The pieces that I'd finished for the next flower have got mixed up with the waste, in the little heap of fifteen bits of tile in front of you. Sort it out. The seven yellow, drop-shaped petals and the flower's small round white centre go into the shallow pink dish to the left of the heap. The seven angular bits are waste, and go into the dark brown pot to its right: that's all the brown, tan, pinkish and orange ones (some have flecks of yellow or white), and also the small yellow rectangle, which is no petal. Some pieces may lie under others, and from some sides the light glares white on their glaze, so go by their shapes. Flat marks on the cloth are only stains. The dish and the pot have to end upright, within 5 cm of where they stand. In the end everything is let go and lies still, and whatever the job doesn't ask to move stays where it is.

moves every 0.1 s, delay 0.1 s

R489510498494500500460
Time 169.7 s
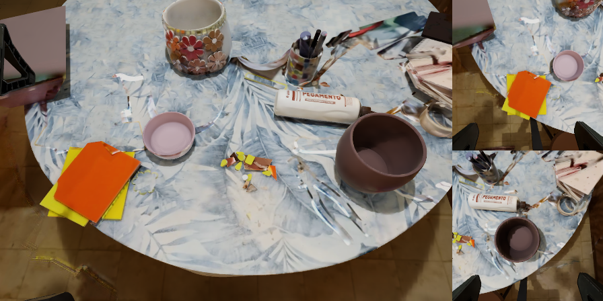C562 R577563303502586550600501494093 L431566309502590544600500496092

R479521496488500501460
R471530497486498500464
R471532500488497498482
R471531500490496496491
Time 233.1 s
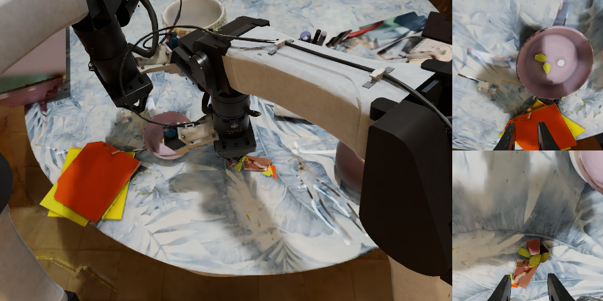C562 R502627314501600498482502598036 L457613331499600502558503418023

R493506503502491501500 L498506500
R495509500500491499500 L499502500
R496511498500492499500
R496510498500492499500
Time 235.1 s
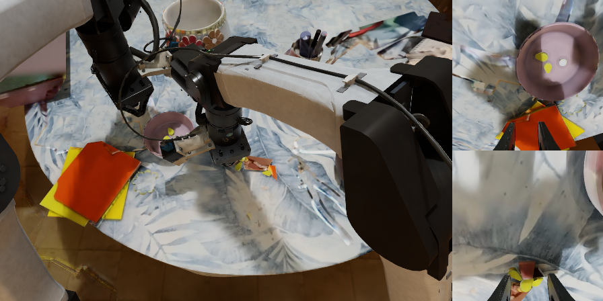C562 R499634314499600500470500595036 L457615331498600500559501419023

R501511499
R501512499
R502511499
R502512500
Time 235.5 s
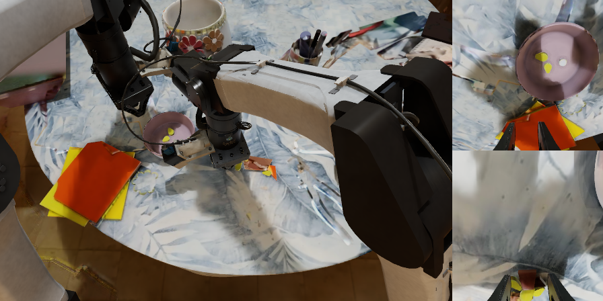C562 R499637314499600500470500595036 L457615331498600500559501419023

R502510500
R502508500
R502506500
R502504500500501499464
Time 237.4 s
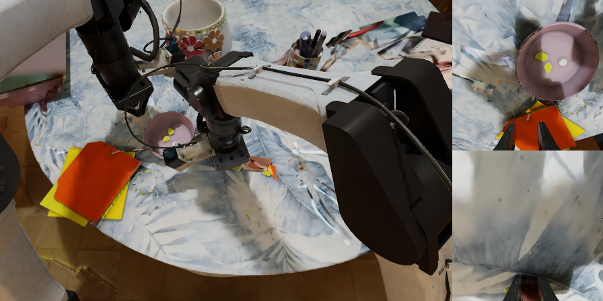C562 R499639314499600500470500595018 L457615331498600500559501419023

R496486505503500502490 L500500500500500500513
R495476506503501503490 L500500500500500500496
R494467507504500503490 L500500500500500500491
R502455510505501504490 L500495500501500500495
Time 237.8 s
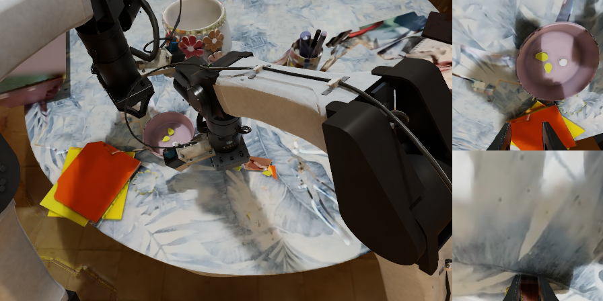C562 R499639314500600499470501595018 L457615331498600500559501419029

R508445514506502505490 L500491500503500500500
R507445514507502506490 L500490501503500500500
R515444515508502507490 L508491497504499499500
R523447510508501506490 L516491494504499499500
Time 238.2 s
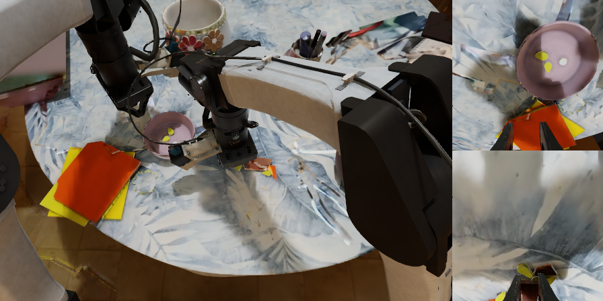C562 R504634313503600496471505596018 L456615331498600500559501419027

R533452503506500505490 L522492490504499499500
R526462500504500504490 L519492489503500499500
R527464499504499503490 L521494488503500499500
R530463499504499503490 L522497487503499499500
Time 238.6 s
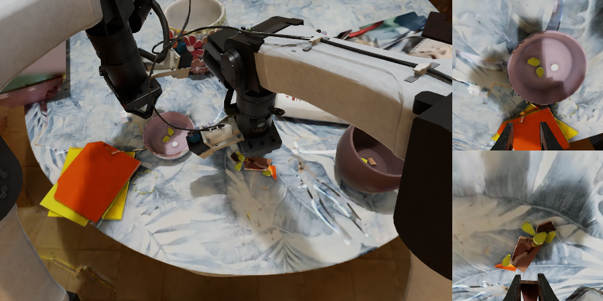C562 R512626314502600498473502596018 L461614330498600500559501420027

R536459499505499503490 L525498486502499499500
R538456501506499504490 L527498485
R538457500506498504490 L527498485502498499500
R537460498505498503490 L526498485503498498500
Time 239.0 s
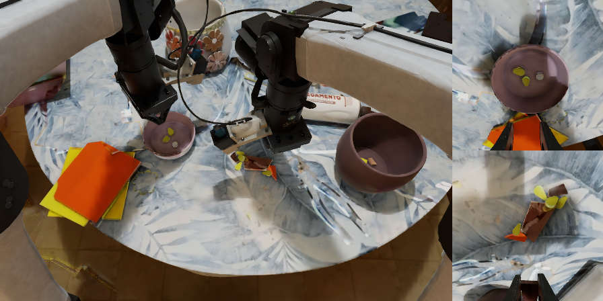C562 R524620313502600498473503596018 L468616327498600500559502419027

R537461498505498503490 L526499484502498498500
R538461497505498503490 L525499484502498499500
R538461497505498503490 L526499484
R537460499507497503490 L526504484501498499500
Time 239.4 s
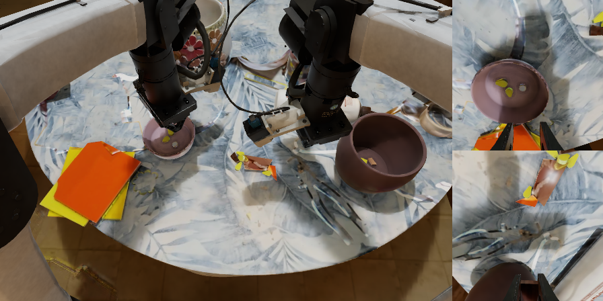C562 R537614313502600497474503596018 L475617324498600500560502420027

R537460501508497503490 L525508484499498500500
R537459502508497503490 L524511483498498501500
R539466499507497502490 L525511484
R540472498507497502490 L525512485499498500500
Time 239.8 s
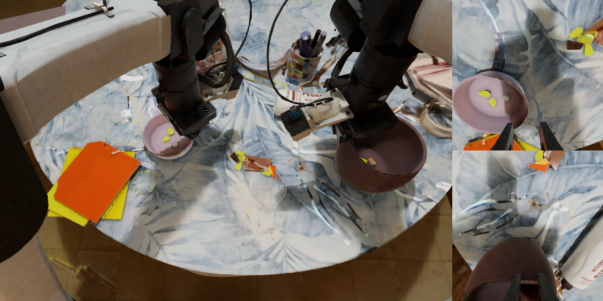C562 R550608312501600496474504597018 L483619320498600501560502420027

R541476496507497502490 L526510487
R540487495506497501490 L528507487500498499500
R538497496506496501490 L530507487500498499500
R531501499506496501490 L529504490
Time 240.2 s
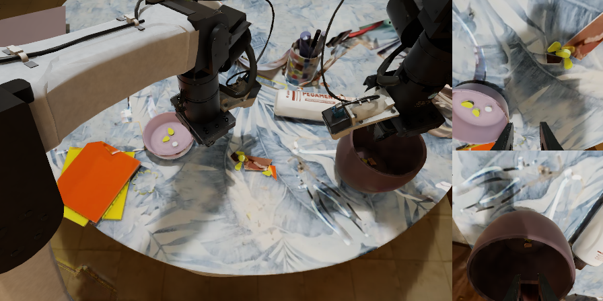C562 R564608311501600497475503597018 L491621317498600501560502420027

R519509500506496501490 L528504492501498498500
R508516500505497501490 L527504492502498498500
R502519498503498501490 L525506491501498498500
R501514499503499501490 L522505492
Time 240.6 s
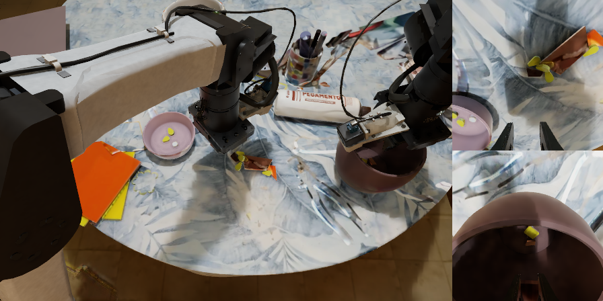C562 R570617311501600499472502596018 L498622314498600501561502421027

R501511500 L516510493
R501510500501500501490 L512513493500498499500
R501507500 L508515490
R502505501 L504518487497499502500
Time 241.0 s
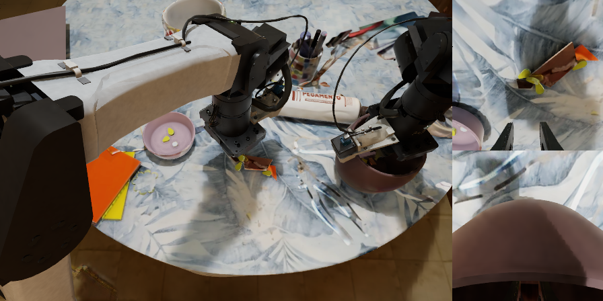C562 R570624310500600498471502596018 L502624314499600503562503422027

R502501502 L503518486496500503500
R502500502502501501490 L503517487497500502500
R502498502 L502514488
R499497502502500501490 L501513489
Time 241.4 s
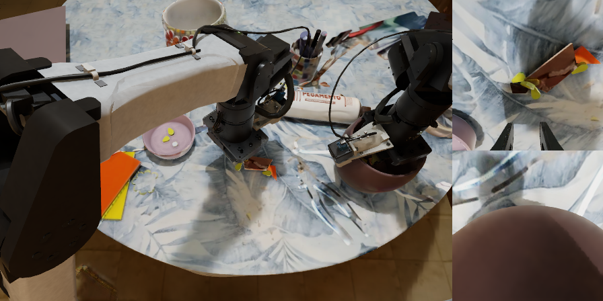C562 R570628310500600497471503596018 L503627312498600501563502422027

R497496503 L501513490
R496495504503499501490 L502512491
R497494503503499501490 L501510490
R497492503503499501490 L501509490
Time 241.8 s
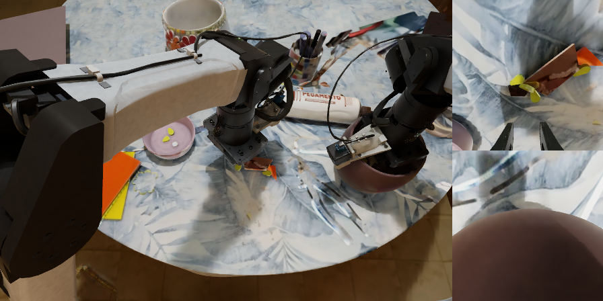C562 R570630310500600496471504596018 L503629312498600501563502422027

R498492503503499501490 L501508490
R498491504503499501490 L502508491
R497491504503499501490 L502508491
R498491504503499501490 L501506493
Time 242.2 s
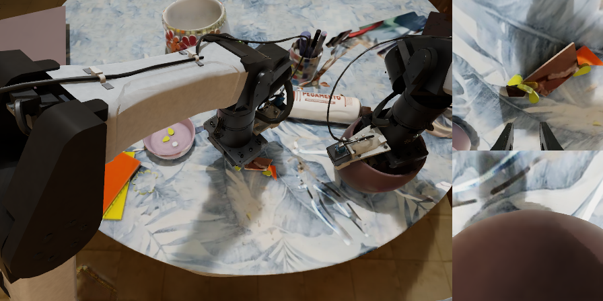C562 R570630310500600496471504596018 L503630311498600501563502422027

R498491504503500501490 L500503496
R498491505504500501490 L500501498
R498491505504500501490
R498491504504500501490
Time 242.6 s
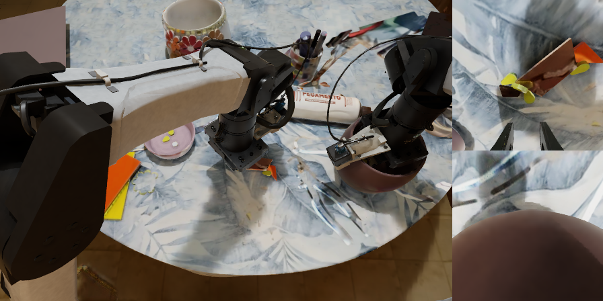C562 R570630310500600496470504595018 L503631310497600500563502422027

R498493504
R499496503
R499498502
R500499502
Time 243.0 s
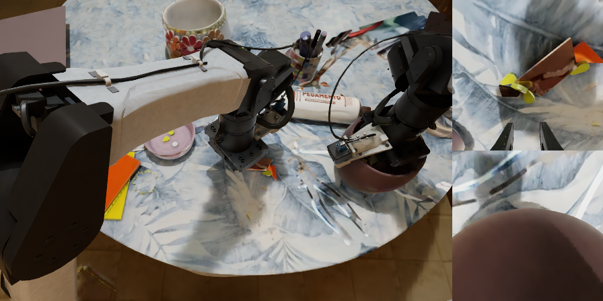C562 R570628310500600498470502595018 L503631310497600500563502422027

R500499502
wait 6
L501506500
L501511500
L500513499
L499514498
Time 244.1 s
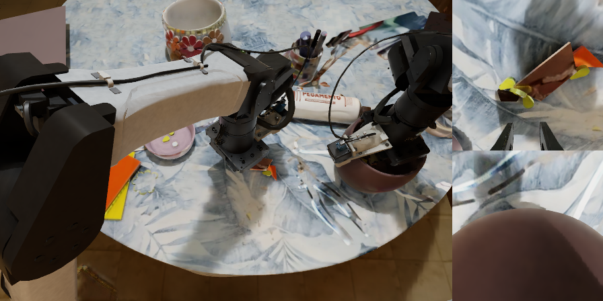C562 R569628311499600499470501595018 L504633310498600501563502422027

L499513498
L500511498
L500510499
L499510499
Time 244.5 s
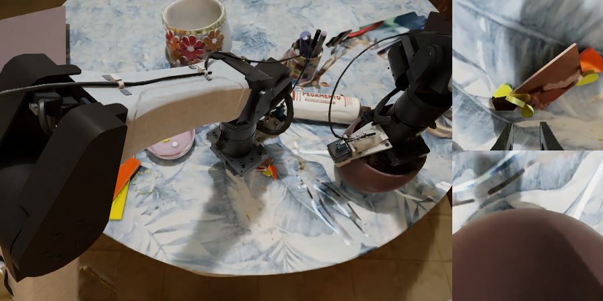C562 R569628311499600499470501595018 L504636310498600501562502422027

L499509499
L498507499
L499505499
L499504500
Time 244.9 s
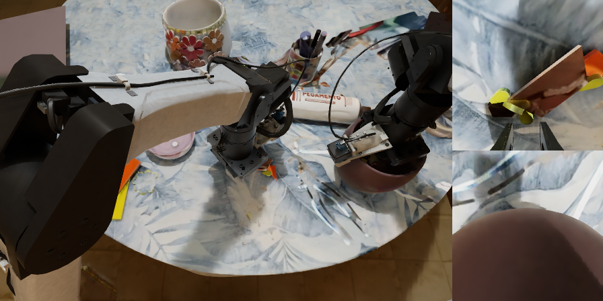C562 R569628311499600499470501595018 L504638310498600501562502422027

L499503500
L499503500
L499503500
L500503500
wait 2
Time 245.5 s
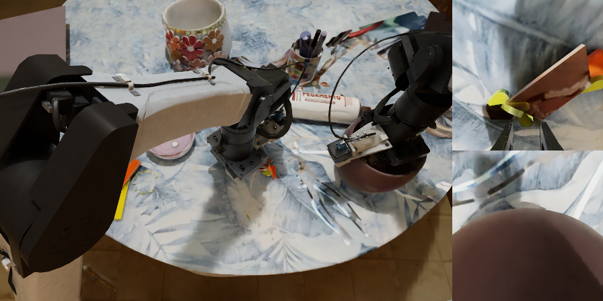C562 R569628311499600499470501595018 L504639309497600500562502422027

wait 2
R500497501 L500501501
R500494502501500499490 L500502501
R500495502 L500502500
R500497500501500499514 L500502500500500500474
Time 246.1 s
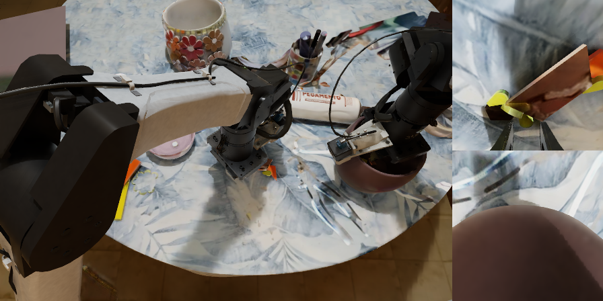C562 R569627312500600501470499595018 L504639309497600500563502422027

R501499499500500500513 L500502500500500500474
R501500497499500500510 L499502499499500501491
R501501497 L499502499499500501491
R501501497 L499502499499500501491
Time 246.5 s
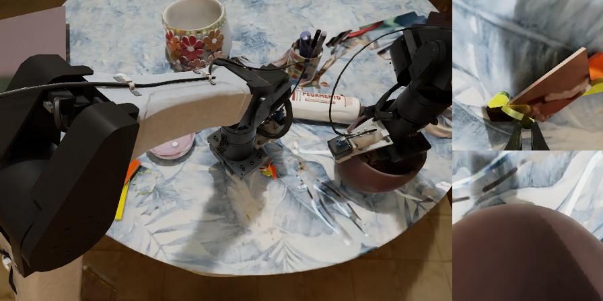C562 R569626312500600501470498595029 L504639310497600500563502422010

R501501498 L499502499
R501501498 L499502499
R501501498 L499502499
L499502499
L499502499
L499502499
L499502499
L499502499
L499502499
L499502499
R500486500501500499500 L501497502500500500491
R500470502503500499500 L503491504502500499491
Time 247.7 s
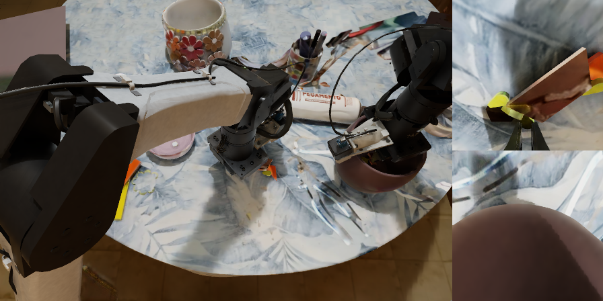C562 R569626312499600500470500595029 L504639310497600500563502422010

R500460508506500499500 L505487506503500497491
R501454510508501499500 L506480507504500497491
R501455506505501499500 L506474507504500497491
R501458504503501499500 L507469509505500496491
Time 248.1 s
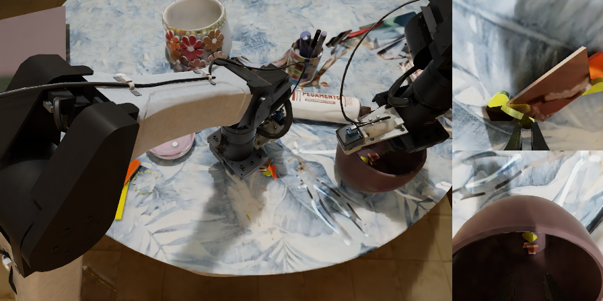C562 R569614311500600502470498595029 L504638309497600500563502422010

R501462504500501499500 L499458516506499495491
R500465502497501500500 L488448521506498495491
R501479504 L479447527507499495491
R501495507 L472451534508500494491
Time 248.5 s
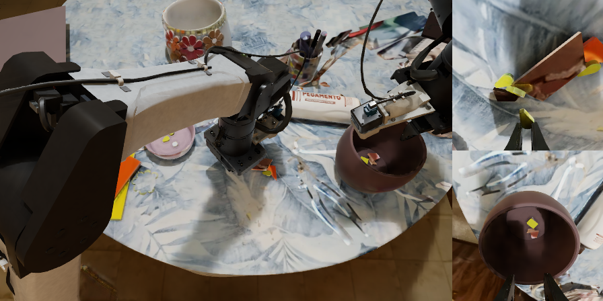C562 R569600310500600501470499595029 L501633310495600497564501423010

R500505504 L468458534508501495491
R500506503 L477466525507503496491
R501505503 L477469524507504496491
R501504503 L473469526507504496491
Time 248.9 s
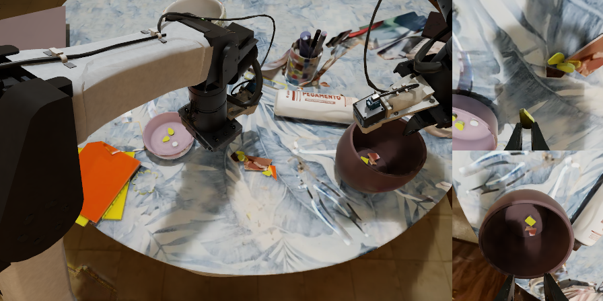C562 R569599311499600500470500595029 L492627317497600498566501425010

R500502502 L465468530508503496491
L473469526508503496491
L476479523507504497491
L475488523506504498491
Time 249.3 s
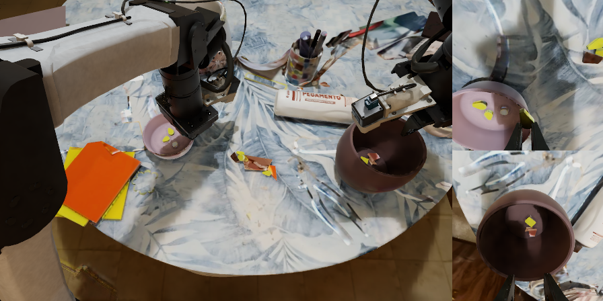C562 R569600311499600499470500595029 L482625323497600498566501425010

L470495524505503499491
L473497521504503499491
L483506513502503500491
L492513507501503500491
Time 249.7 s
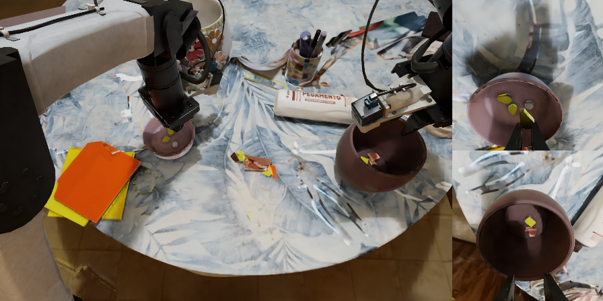C562 R569600311499600499470500595029 L474626328498600500566501425010

L495516503
L493515499499502501491
L493511499
L494508501
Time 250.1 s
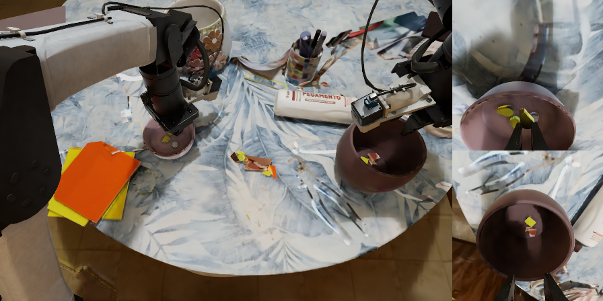C562 R569600311499600499471500596029 L473632329498600499564501423010

L494507501500501500491
L497505501500502500491
L499504500
L501503500501503500491
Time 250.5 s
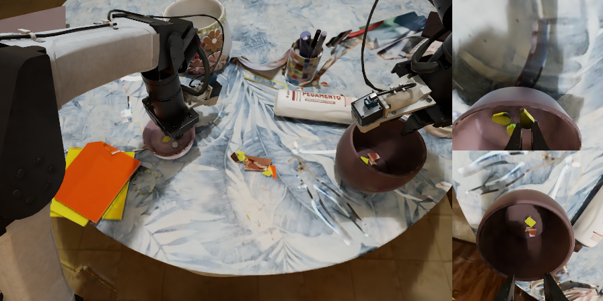C562 R569600311499600499471500596029 L473634328497600498564500423010

hold
hold
L499499502
L499498502
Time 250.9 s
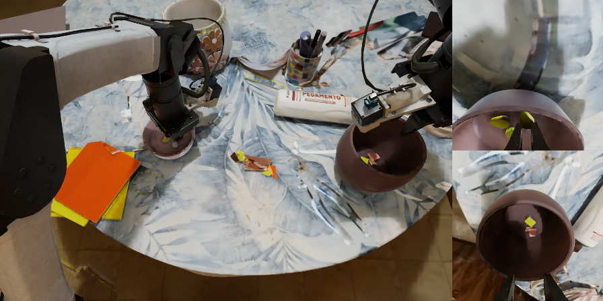C562 R569600311499600499471501596029 L473635328497600498564500423010

L499498501
L499498501
L499498501
L499498501
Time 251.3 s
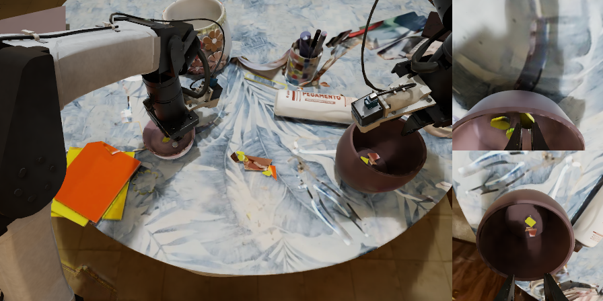C562 R569600311500600499471501596029 L473636328498600498562500422010

L500498501
L500498501
L500498501
L500498501
L500498501
L500498501
L500498501
L500498501
L500498501
L500498501
L500498501
L500498501
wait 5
R486503501500499500513 L500495502
R473506502500499500513 L501491504502500499491
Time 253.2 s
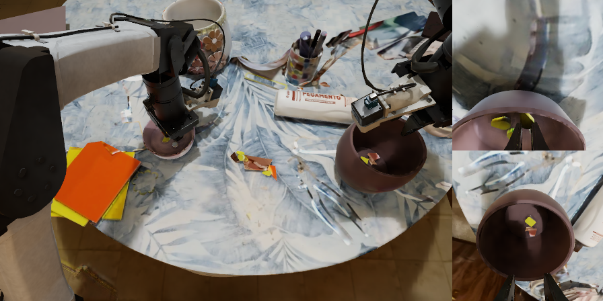C562 R569600311500600499470501595032 L473636328497600498562500422010

R462510502499501500507 L502491504502500499514
R460513502499504500500 L502492505503500499513
R463515500498505500500 L502492505503500499510
R463516500498506500500 L502482506504500499500
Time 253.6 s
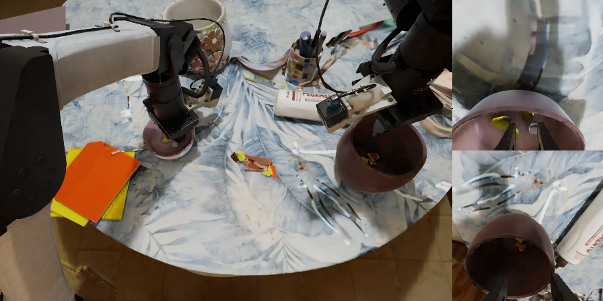C562 R556602313500600501467499594042 L473635328497600499562501422022

R463517500498506500500 L503473507505500498500
R464518500498506500500 L504467510506500497500
R465517501499506500500 L499465510506497498500
R464515503500506500500 L494466508504495498500
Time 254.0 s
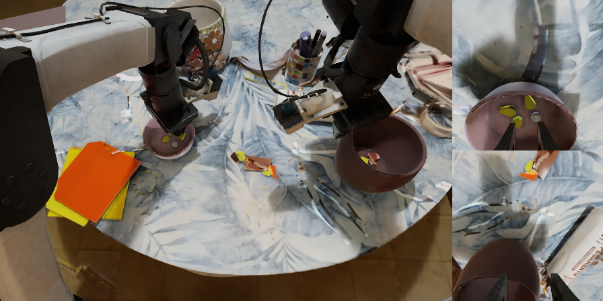C562 R543606315500600501468499595042 L473629330498600502562503422022

R464514504500506501500 L492468507502493499500
R463515505500506501500 L487468509502492499500
R463515506501506501500 L485469510503492499500
R463515505500506501500 L484471509503492499500
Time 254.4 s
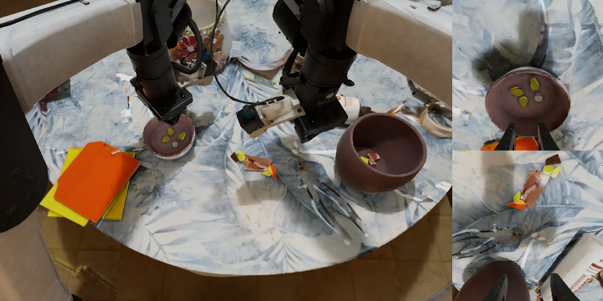C562 R530611316500600501470499595042 L471620330498600502566503425022

R463515504500506501500 L485480507501493499500
R462516505500506501500 L485489505499494500500
R463515505500505501500 L485496503497495501500
R463517504500505501500 L490498503497497500500
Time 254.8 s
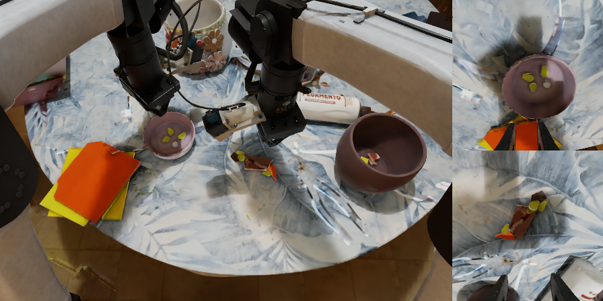C562 R517617317500600501472499596042 L466615331498600502570502429022

R466517504500505501500 L495501504
R470516504500505501500 L498504504
R477512504500504501500 L498505503
R486513502500504501500 L498505503
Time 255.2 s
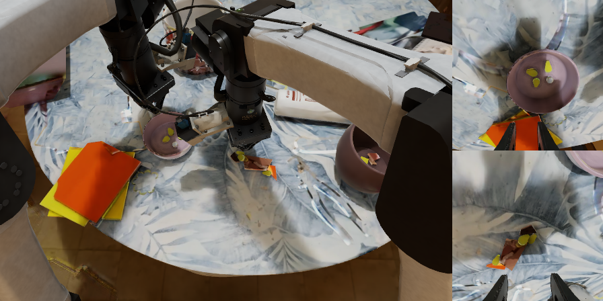C562 R506623318500600501475499597042 L465614332498600501571502430022

R493513500500503500500 L498506502
R497514497499503499500 L499506501
R499516495497502499500 L500505500
R501518493497502498500 L501502500
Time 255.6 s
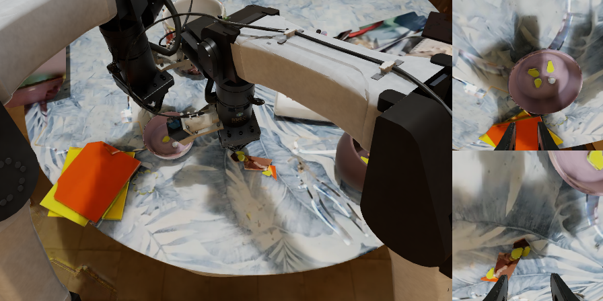C562 R503625319499600503477497597042 L464615332498600500572502431022

R503518492496502498500
R503518491496501498500
R503518492496501498500
R504519492496501498500
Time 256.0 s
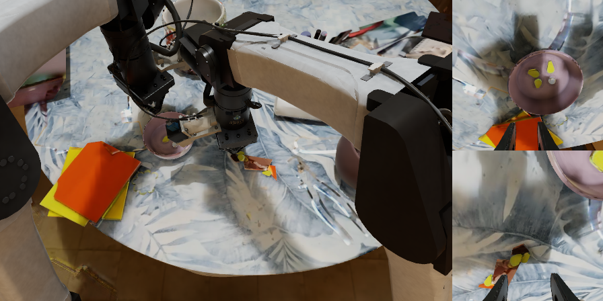C562 R502628319499600502478497597042 L464615332498600500572501431022

R504516491496501498500
R504513491496501498500
R504511492497500498500
R504510492497500498500
